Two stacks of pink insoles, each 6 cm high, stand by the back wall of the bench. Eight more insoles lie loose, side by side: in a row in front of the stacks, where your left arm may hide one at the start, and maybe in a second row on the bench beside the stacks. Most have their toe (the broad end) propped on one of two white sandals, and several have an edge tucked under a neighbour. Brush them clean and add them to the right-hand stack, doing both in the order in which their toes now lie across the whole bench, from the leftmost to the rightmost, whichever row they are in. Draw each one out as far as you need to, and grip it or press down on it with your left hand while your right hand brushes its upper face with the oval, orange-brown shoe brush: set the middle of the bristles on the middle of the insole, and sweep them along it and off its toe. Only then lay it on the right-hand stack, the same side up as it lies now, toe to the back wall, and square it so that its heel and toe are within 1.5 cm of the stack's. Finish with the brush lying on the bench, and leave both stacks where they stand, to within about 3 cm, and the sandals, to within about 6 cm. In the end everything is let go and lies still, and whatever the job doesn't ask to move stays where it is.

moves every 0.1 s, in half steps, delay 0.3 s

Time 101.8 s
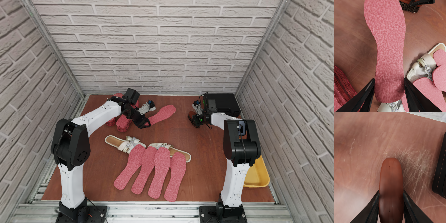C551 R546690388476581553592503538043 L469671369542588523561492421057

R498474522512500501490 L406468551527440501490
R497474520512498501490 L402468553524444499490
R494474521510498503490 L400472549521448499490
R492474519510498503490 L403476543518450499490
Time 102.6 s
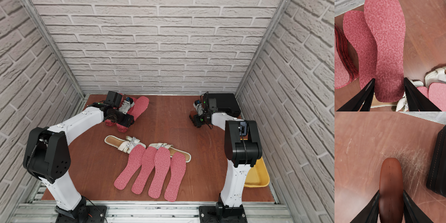C551 R548689389478581555593500537043 L442670372519588543591500458057

R495496503 L465504528513482500490
L468506528512484501490
L472504529512486501490
L481508528512488501490
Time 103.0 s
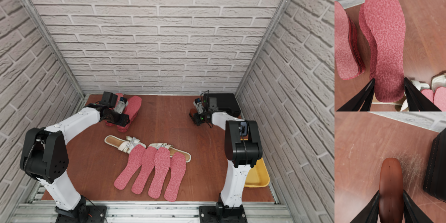C551 R547687391477579557593500537043 L437672373515589543594500466057

L485514526509490502490
L487518526509490502490
L487522526506490502490
L486526524506490502490
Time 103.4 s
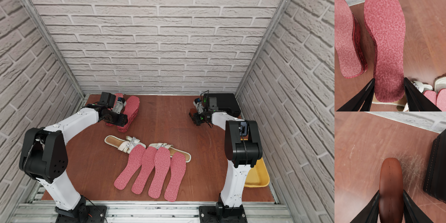C551 R547686391477579557593500538043 L435672373515589544595500468057

L486522524508492503490
L486514524509492502490
L486508524510492503490
R501504498 L486508524510492503490
